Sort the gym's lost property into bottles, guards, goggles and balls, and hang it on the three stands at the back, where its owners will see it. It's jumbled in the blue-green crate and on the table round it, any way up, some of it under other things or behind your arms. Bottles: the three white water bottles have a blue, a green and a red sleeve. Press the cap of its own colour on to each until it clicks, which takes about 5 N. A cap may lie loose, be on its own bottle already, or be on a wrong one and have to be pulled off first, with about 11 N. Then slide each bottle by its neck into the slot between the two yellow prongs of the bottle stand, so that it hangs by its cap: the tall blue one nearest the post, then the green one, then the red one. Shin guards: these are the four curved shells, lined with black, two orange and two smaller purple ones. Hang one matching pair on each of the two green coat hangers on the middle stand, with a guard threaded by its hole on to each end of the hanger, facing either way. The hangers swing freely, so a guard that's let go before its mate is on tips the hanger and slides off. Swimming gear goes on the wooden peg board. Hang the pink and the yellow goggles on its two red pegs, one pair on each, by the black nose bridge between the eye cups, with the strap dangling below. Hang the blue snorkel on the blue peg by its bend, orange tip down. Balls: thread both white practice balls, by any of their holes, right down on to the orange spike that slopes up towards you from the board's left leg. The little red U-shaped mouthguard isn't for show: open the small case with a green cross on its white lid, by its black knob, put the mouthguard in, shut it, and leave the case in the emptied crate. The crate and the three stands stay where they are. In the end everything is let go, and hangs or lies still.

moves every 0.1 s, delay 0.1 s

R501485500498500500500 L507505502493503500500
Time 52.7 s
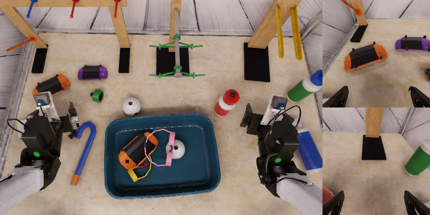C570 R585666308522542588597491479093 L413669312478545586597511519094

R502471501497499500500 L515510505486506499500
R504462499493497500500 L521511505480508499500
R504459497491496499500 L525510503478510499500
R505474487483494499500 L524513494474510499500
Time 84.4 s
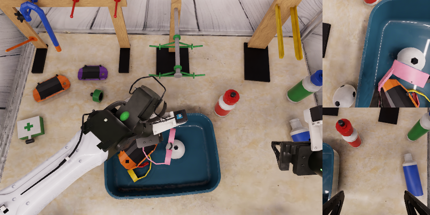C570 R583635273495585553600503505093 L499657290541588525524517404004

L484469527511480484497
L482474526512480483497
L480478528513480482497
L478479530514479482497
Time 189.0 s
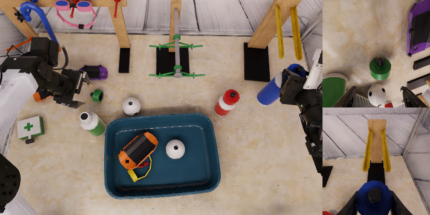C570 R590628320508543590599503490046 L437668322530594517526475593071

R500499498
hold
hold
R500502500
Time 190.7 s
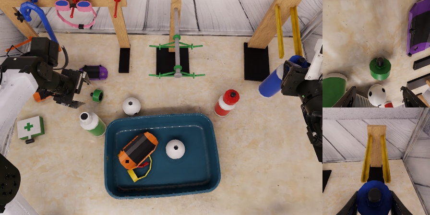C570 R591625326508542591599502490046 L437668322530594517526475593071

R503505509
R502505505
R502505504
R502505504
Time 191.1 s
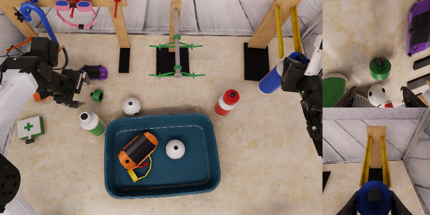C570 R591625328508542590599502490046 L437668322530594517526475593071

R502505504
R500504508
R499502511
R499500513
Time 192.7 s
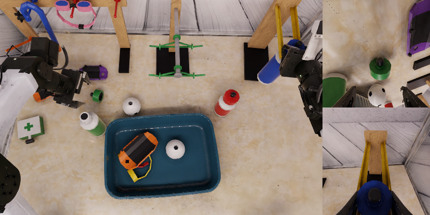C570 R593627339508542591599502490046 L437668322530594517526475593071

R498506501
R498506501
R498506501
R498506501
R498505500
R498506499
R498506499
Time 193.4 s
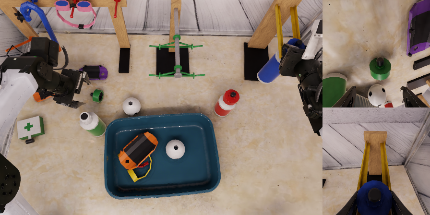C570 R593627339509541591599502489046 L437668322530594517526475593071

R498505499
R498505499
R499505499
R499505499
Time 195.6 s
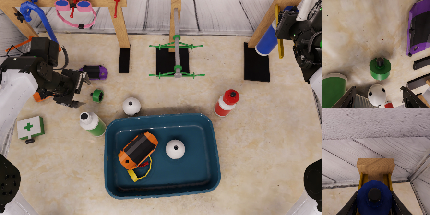C570 R596627368509541591599503489046 L437668322530594517526475593071

R501507507497499500490
R502508505
R503508504
R502508503
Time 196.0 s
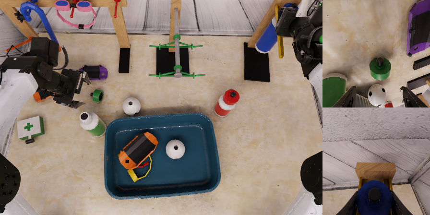C570 R597627371509541591599503489046 L437668322530594517526475593071

R502508504
R502508502
R501508501
R501508499
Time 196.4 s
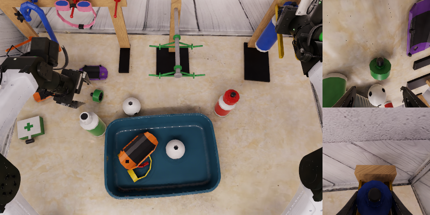C570 R597627372509541591599503489046 L437668322530594517526475593071

R501508499
R501508499
R501508499
R501508499
R501508499
R501508499
R501507499
R501507499
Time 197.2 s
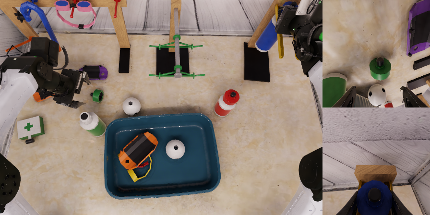C570 R597627372508541591599502490046 L437668322530594517526475593071

R500507499
R500507499
R500507499
R500507499
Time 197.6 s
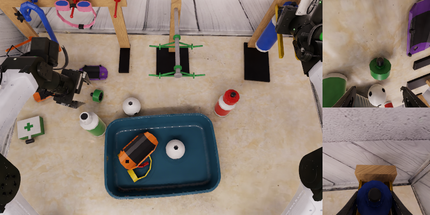C570 R597627372508541591599502490046 L437668322530594517526475593071

R499507499
R500507499
R500506499
R500506499
R499506499
R500506499
R500506499
R500506499
R500507499 L505511503
R501508499 L510520506500499500500
R501509499 L513527506
R501509499 L510526504
R500509499 L507528504498497500500
R500509499 L504528504498497500500
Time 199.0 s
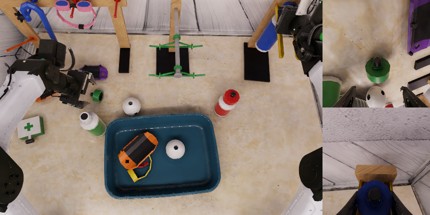C570 R597627372508541591600502490046 L440671324531593518527473592071

R499509499 L504528504498497500500
R499509499 L504527503497498500500
R499509499 L504525502497498500500
R500509498 L503523501497498500500
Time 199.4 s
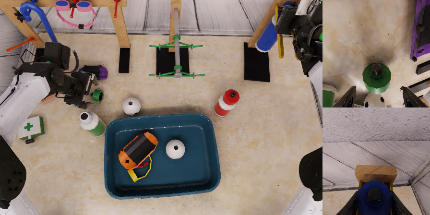C570 R597627372508541591600502490046 L441676325531593519526473593071

R500509498 L504523500497498500500
R500509498 L504523500497499500500
R499509498 L503522499497499500500
R499508498 L502519498497499500500
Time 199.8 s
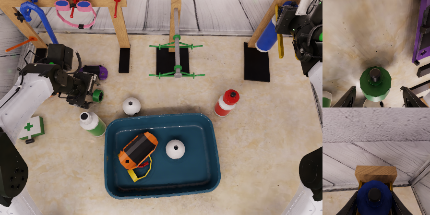C570 R597627373508540591600502491046 L442678326531593520526472592071

R499508498 L501517497497498500500
R500508498 L501515497497498500500
R500508498497501501490 L501515497497499500500
R500508498497501501490 L501514497497499501500
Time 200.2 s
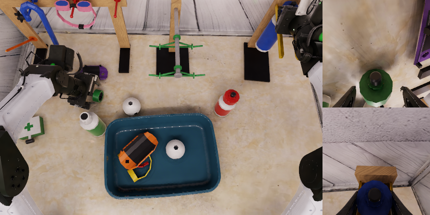C570 R597627373508540591600502491046 L442679326531593520526472592071

R500507498497501501490 L501513498497499501500
R501508498497501501490 L500509498
R501507498497501501490 L500504499
R501507498497501501490
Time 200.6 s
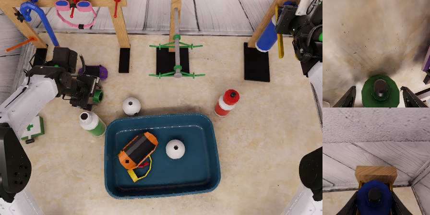C570 R597627373508540591600502491046 L443682325530594517525474593071

R501507498497501501490
R500507498
R500507498
R500507498
R501507498
R501507498497501501490
R501507498
R501507498
R500506498497501501506 L500499500500500500460
R500505498 L500499500500500500460
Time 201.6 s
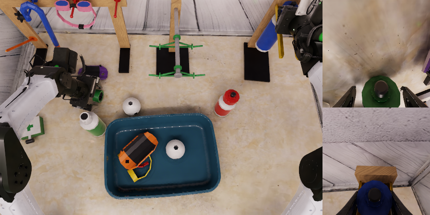C570 R597627373508540591600502491046 L443683325530594518525475593062

R500505498497501501508 L500499500500500500479
R501505498497501501500 L500499500500500500485
R501505498 L500499500500500499485
R501505498497501501500 L500499500500500500485
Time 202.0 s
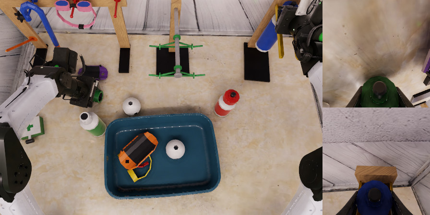C570 R597627373508540591600502491047 L443683325530594518525475593047

R500505498
R501504498
R501505498
R501504498
R500504498
R500504498
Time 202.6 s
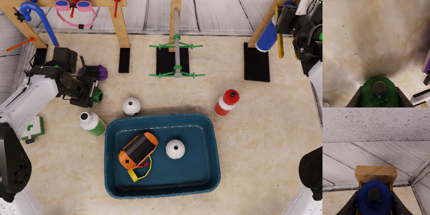C570 R597627373508541591600502491047 L443683325530594518525475593047

R501504498
R501504498
R501504498
R501504498
R501504498
R501504498
R501504498 L499490501
R500504498 L498483501
R500504498 L498481501
R500504498 L499478501
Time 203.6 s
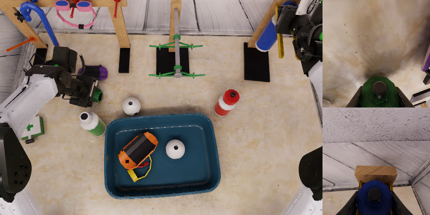C570 R597627373508541591600502490047 L443682325530594517525475594047

R501504498 L499478500
R501504498 L499476500
R501504498 L499475501
R500504498 L499476501
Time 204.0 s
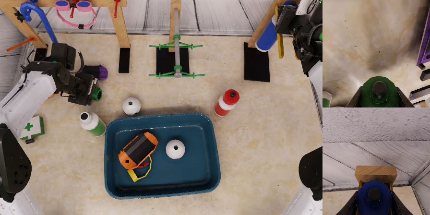C570 R597627373508541591600502490047 L443679325530594516525476594047

R500504498 L499476500
R501504498 L499475501
R501504498 L499476501
R501504498499501500509 L499479502503500499490
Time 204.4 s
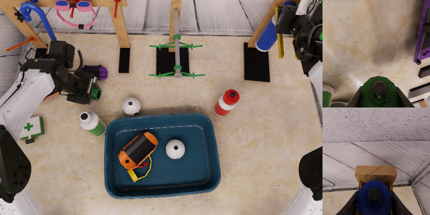C570 R597627373508541591600502490047 L443676325530594515525477594047

R500504498 L499482501503500499490
R501504498 L499484501
R501504498 L499484501503500500490
R502504498 L499484502503500500490
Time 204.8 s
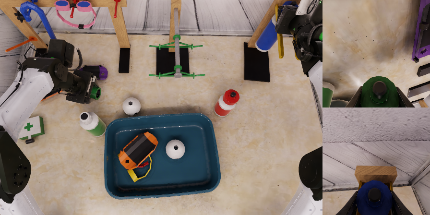C570 R597627373508541591600502490047 L443675325530594515525477594047

R501504498 L500485502503500500490
R502504498 L500490502
R501503498 L500497500
R501503498
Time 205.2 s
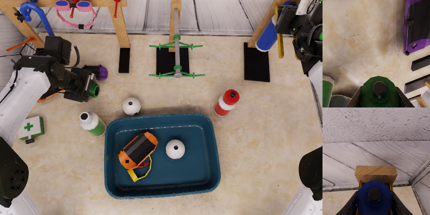C570 R597627373508541591600502490047 L443671326530594518525474593047

R501503498 L500503500
R501503498 L500503500
R501503498 L500503500
R502503498 L500503500
R502503498 L500503500
R502503498499501500514 L500503500
R501503498 L500503500
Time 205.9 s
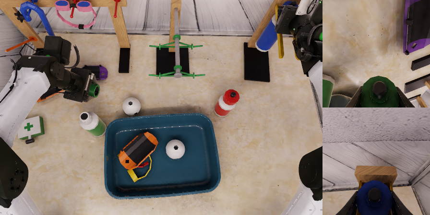C570 R596627373507541591600503491049 L443671326530594518525474593047

R502503498498501499494 L500503500
R505504498498502499486 L500502500
R503503498499501499492 L500502500
R502503499 L500502500
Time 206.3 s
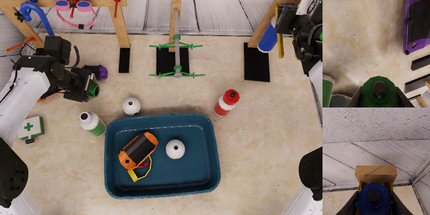C570 R597627373508541591599504490047 L443671326530594518525474593047

R501503499 L500502500
R501503499 L500502500
R501503499 L500502500
R501503499 L500502500
R501503499 L500502500
R501503499 L500502500
R500503499 L500502500
R500503499 L500502500
R501503499 L500502500
R501502499 L500502500
R501503499
R500503499
R501503499
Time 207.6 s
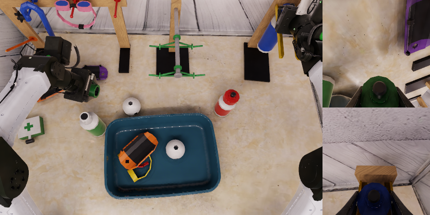C570 R597627373508541591599504490047 L443671326530594518525475593047

R501503499
R501503499
R500503499
R501503499
R501503499
R501502499
R500503499
R501503499
R501503499
R501502499
R500501499499500499507 L501485498503503501490
R501500499499500499507 L502470496506506502490
R501499499499500499505 L502461496507507502490
R502499499 L503449492513511504490
R502499499 L504441488518514506490
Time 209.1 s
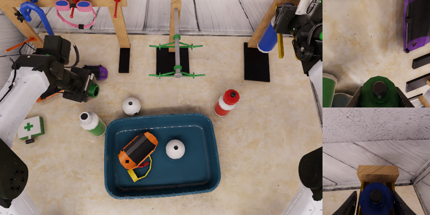C570 R596627372507542591599504491053 L443669325530594518528474592047

R503491495500501498515 L504442483521517508490
R504484490500501498515 L503451479521518509490
R505474483500502498508 L501463480521519510490
R508465477500503498500 L500469482521519510490
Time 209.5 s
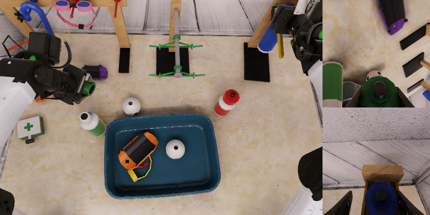C570 R594626372505543590600505493068 L444653320528591529542461582047

R508455472501503498500 L500470484523519511490
R508445472504503497500 L501468485525518511490
R499437471507501496500 L501469487524517511490
R491430472510499495500 L500471489523515511490
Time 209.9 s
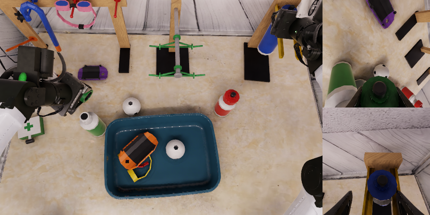C570 R593627365503553585599507492068 L444648312527588539559453566047

R493429481514499495500 L499478497518511508490
R497429491518500494500 L499485501513507505490
R500427501522500494500 L500489504509504503490
R502425504523500494500 L500491503507502502490
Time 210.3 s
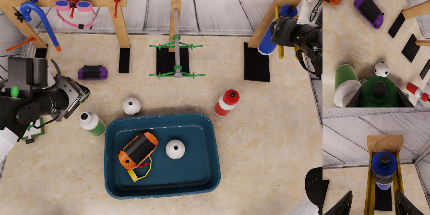C570 R591628358502561579599507492068 L444643310527584547567449554047

R503424506524501494500 L500492502506502502490
R503424506524501494500 L500492502506502502490
R503425506524500494500 L500492501506501501490
R501428508523500495500 L500492501505501501490
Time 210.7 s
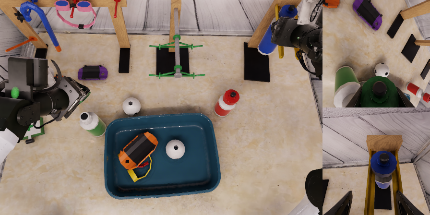C570 R591626357504560580599506491068 L444643310526583549569448551047

R493433504521498496500 L500491497506503502490
R480447498517495497500 L500492493508505504490
R468460492513492498500 L500492488510507506490
R461471488510491499500 L500491486511508507490
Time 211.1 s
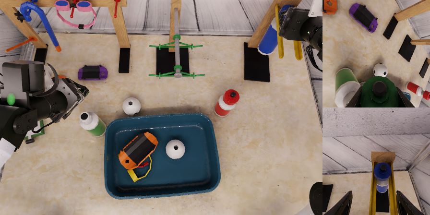C570 R589612354504552585600504493068 L444641309526580554571446545047

R460482486508491500500 L500489488512509508490
R461488486507491500500 L499491489513509509490
R462491486507491500500 L499493489513509509490
R463490486508491500500 L499494489513509509490
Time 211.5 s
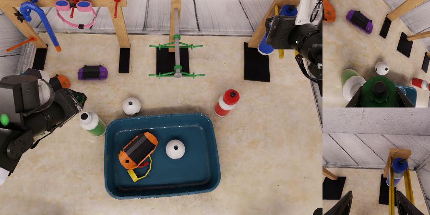C570 R576610345497552585600503502068 L444638303526575561579447531047

R463489485508490501500 L499493489513509509490
R464489484508490501500 L499493490513508509490
R465489483508490501500 L499494490514508510490
R465492482508490502500 L499495490514508510490
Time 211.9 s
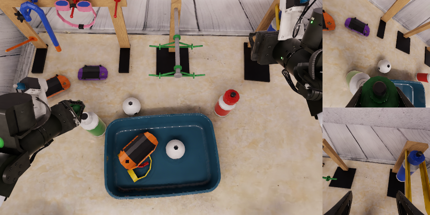C570 R565612336490554584599503511068 L443636298526568568585451517047

R465494481508490502500 L499495491514508510490
R465496480508490502500 L498495491514507510490
R466496480508489502500 L498495492514507510490
R467496479508489502500 L498496491514507510490
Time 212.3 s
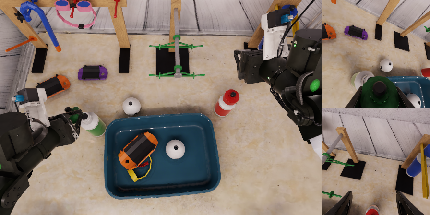C570 R554614326482555581598502520068 L442636293525561575590457504047

R469497479508489503500 L499497492514507510490
R469498477507489503500 L499497492514506511490
R469500477507489503500 L499498492514506511490
R470501476507489503500 L499498492515506511490
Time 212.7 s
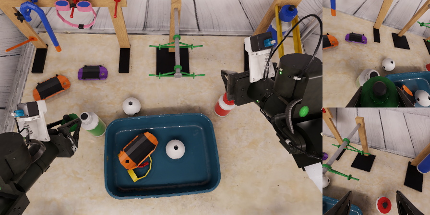C570 R546618315474556579596502530068 L442636288525553581594467492047

R472503476507489503500 L498498492515505511490
R473504476506489503500 L498498493515505511490
R475505476506489504500 L498498494515505511490
R475506475506489504500 L498499494515504511490
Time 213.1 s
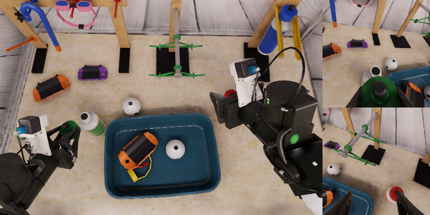C570 R539622303467557575592502539068 L441637284525544586596478483047

R477507476506489504500 L499500494514504510490
R480501486507492504500 L500498497511503508490
R483499492507493504500 L499497499509502506490
R484498495507494504500 L500496500509502505490
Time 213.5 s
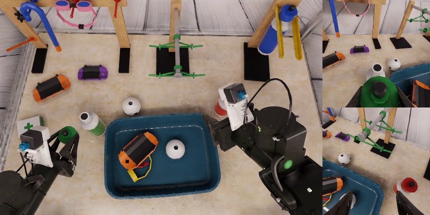C570 R534628292461558571588502547068 L440638281525534591597490477047

R486499494506494504500 L500500500507501505490
R486498495506494504500 L500500500506501505490
R487496498506495505500 L500498500506501504490
R487496500506495505500 L499498501505501503490
